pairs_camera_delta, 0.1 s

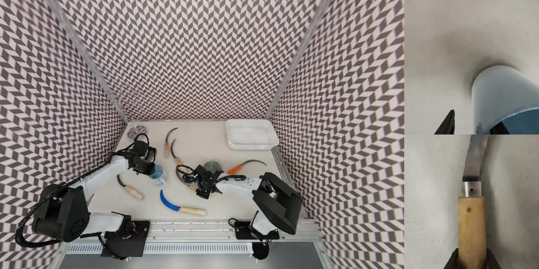R -10 313 743, -31 51 80, 31 -74 59, 23. L -300 210 766, 7 47 88, 96 20 -18, 34. Camera 798, -1 -63 -78

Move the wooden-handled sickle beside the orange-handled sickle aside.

R: position x=-3 y=+6 z=+5 rotation rx=+0.1 ry=-2.3 rz=-0.8 grip=-23 | L: position x=+3 y=-35 z=-39 rotation rx=+1.7 ry=+0.0 rz=-0.6 grip=+1
